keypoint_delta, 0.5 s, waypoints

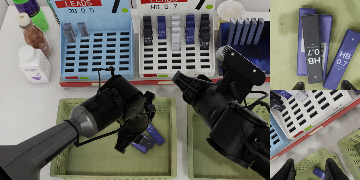R 62 615 308, -12 74 67, 77 50 -41, 24. L -69 793 296, 6 100 8, 50 -10 86, 30. Camera 879, -9 89 45, 99 10 0

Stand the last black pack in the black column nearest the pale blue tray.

R506492489499504494490501496 L503503503496501493502499500
